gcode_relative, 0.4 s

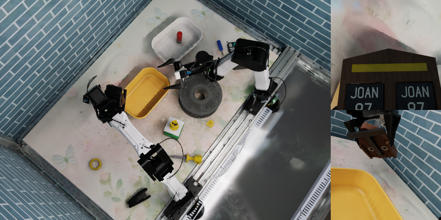R 389 -49 150, 56 83 1, 73 -50 45, 94. L 494 153 156, 35 -45 -82, 39 -73 56, 84. Camera 72 344 1417, 17 -21 -96, -79 -62 0

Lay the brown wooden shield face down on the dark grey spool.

T1 G91 G1 X-0.4 Y-0.1 Z0.1
T2 G91 G1 X-17.3 Y-36.0 Z16.4 A-4.7 B7.3 C2.2 S42.6
